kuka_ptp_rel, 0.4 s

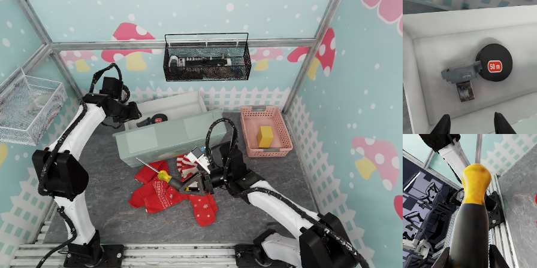R joints 31 68 38 5 -73 29, 155 -24 257, -26 96 -12, 61 7 -79, 34. L joints -10 114 114 -55 6 -19, 501 208 227, 52 -19 -83, 8 -96 27, 41. Camera -120 -78 881, 62 0 -78, 0 -100 0

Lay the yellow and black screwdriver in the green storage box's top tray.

R: GRIP(21.9)
L: PTP_REL {A1 10.73, A2 -18.08, A3 -19.55, A4 12.77, A5 17.24, A6 25.52}
